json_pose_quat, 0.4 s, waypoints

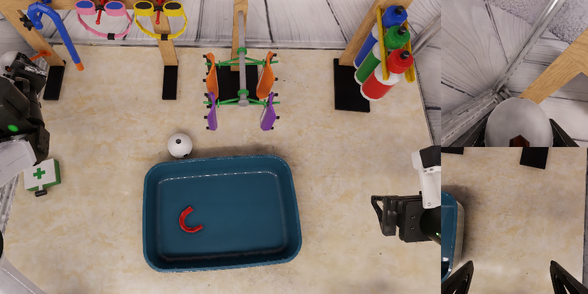R 252 -329 218, 52 6 -85, 10 -100 -1, 87. L 559 492 160, 87 47 -15, 47 -70 53, 63. Camera 154 -4 754, 34 1 -94, 2 -100 0
{"right": {"position": [0.252, -0.329, 0.218], "rotation": [0.018, -0.962, -0.045, -0.269], "gripper": 0.087}, "left": {"position": [0.559, 0.492, 0.160], "rotation": [0.023, 0.653, 0.386, 0.651], "gripper": 0.063}}

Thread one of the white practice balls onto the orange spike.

{"right": {"gripper": 0.088}, "left": {"position": [0.579, 0.492, 0.141], "rotation": [0.026, 0.654, 0.385, 0.651], "gripper": 0.049}}
